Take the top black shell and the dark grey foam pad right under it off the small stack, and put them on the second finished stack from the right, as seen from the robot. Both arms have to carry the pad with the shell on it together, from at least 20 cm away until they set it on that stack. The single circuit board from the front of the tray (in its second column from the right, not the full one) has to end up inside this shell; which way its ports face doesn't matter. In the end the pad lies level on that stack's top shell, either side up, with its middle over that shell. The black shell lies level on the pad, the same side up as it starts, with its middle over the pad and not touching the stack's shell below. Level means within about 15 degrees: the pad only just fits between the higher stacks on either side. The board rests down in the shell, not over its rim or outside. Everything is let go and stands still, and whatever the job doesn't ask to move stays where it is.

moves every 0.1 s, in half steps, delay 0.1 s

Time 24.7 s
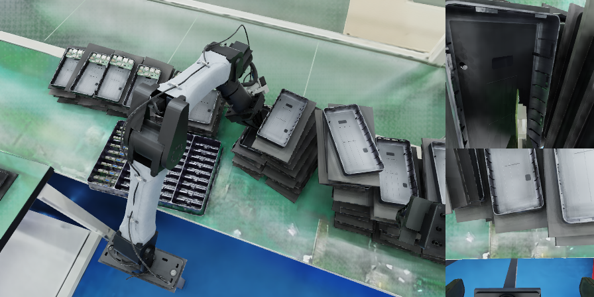C561 R583617281514588545593504463093 L524664358560572465567431472006

L497502493
L496502495
L496502500
L496502500
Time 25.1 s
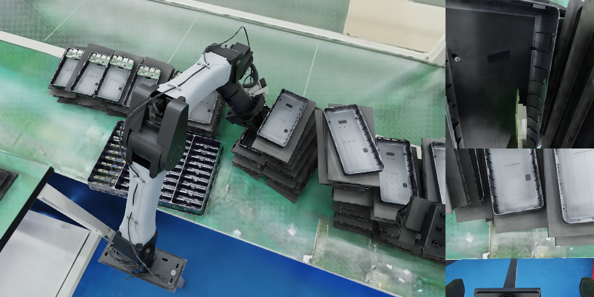C561 R583617281514588545593504463093 L524664357560572465567431473006

L496502502
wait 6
L498502501501500502514
L496500502
L497498503
L499494503499500498494
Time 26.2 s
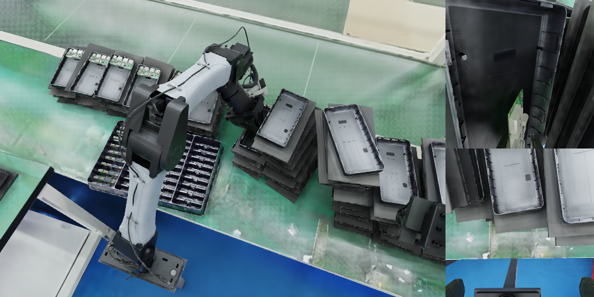C561 R583617281514588545593504463093 L524665357558574466569433473018

L497490503498500496494
L494486507
L491478510
L489470515504500494500
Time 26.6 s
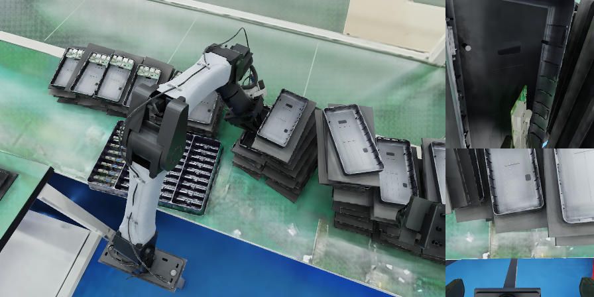C561 R583617281514588545593504463093 L523665355557574463570434475013

L481458528507500491500
L475448534509500490500
L468446533509496485500
L468452527509492481500
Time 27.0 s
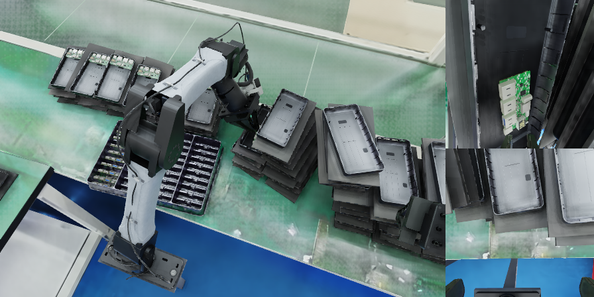C561 R583617281514588545593504463093 L518661357557574463571434476013

L469462509506484473500
L470468491504478468500
L475480478499472461500
L476488469494466459500
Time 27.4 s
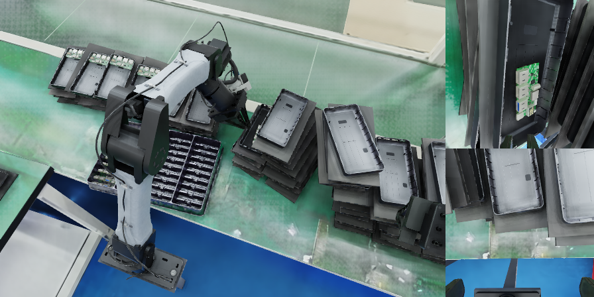C561 R583617281514588545593504463093 L513660356567569474566428479013

L475492463488462457500
L475490461484462457500
L477490460482462458504
L477492460482462458500
